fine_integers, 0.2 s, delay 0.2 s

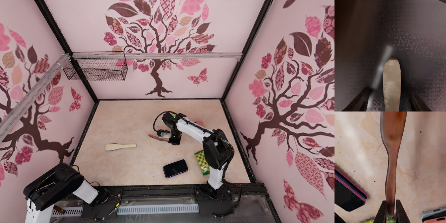R 274 -106 89, 0 -1 -100, 96 -28 0, 11. L -210 462 13, -9 26 -96, 94 34 0, 53. Camera -127 -41 893, 64 -2 -77, -3 -100 0
27415,-10569,8874,25080,18864,-116,1064,-20984,46250,1276,-16655,-23809,-2298,5282

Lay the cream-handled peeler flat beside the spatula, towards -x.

27407,-10572,8851,25081,18867,-136,0,-20433,45975,493,-16692,-24155,-2275,137
